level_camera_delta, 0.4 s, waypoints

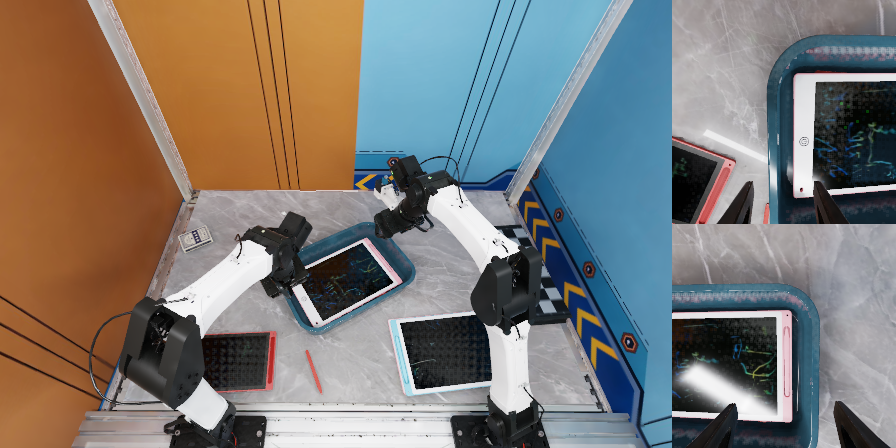R 147 714 581, -25 93 29, 86 8 50, 71. L -122 746 430, -3 97 25, 86 -10 50, 44. Camera 875, 0 77 64, 100 0 0

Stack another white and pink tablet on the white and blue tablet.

R498519477498502499499 L531496498505500504514
